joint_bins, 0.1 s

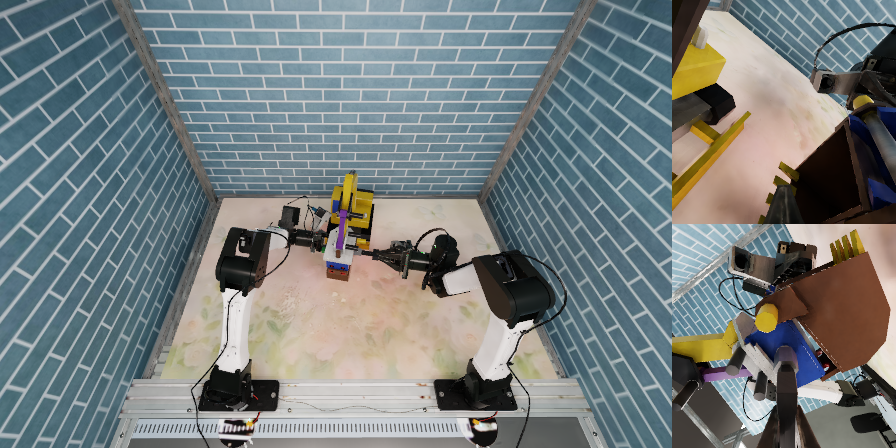R joints 12 108 38 66 -67 117, 342 -75 164, 19 98 -3, -50 7 -86, 11. L joints -11 133 85 -2 74 10, 443 51 87, -2 -98 -21, -78 -11 62, 0. Camera -130 62 874, 64 -1 -77, 0 -100 1

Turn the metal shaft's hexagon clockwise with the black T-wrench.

128 127 128 127 129 127 0 128 128 128 128 128 128 0
